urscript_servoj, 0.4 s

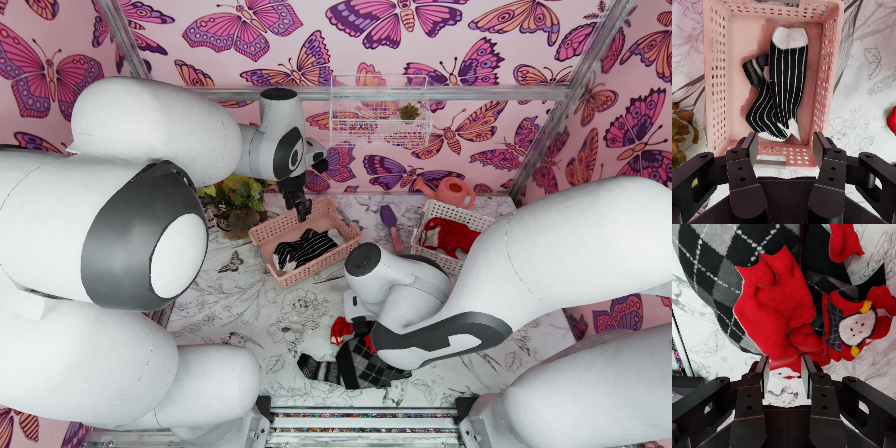R joints 24 -11 33 -164 -10 138 -76, 194 -92 104, 2 -34 -94, 100 7 0, 30. L joints 3 -7 -19 -138 -3 131 -6, 457 172 231, 0 0 -100, -79 -61 0, 50. Camera -136 61 890, 64 1 -77, 1 -100 0
servoj([0.4201, -0.1910, 0.5701, -2.8614, -0.1704, 2.4152, -1.3200]) # right
rq_move(166) # right
servoj([0.0582, -0.1233, -0.3382, -2.4080, -0.0593, 2.2892, -0.1028]) # left
rq_move(106) # left

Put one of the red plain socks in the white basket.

servoj([0.3973, -0.1344, 0.5840, -2.8582, -0.2302, 2.4575, -1.2666]) # right
